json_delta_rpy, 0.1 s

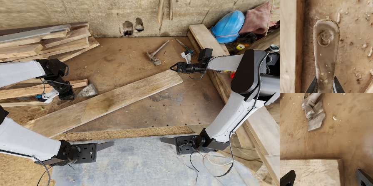R 489 -307 43, 49 61 -62, 28 -78 -55, 95. L 304 389 33, -11 14 -98, 88 48 -3, 24. Camera 57 -3 563, 43 -5 -90, -7 -100 3

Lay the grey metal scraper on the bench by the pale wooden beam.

{"left": {"position": {"x": -2.4, "y": -0.8, "z": -4.3}, "rotation": {"roll": -0.1, "pitch": -0.2, "yaw": 0.2}, "grip": 0.21}}
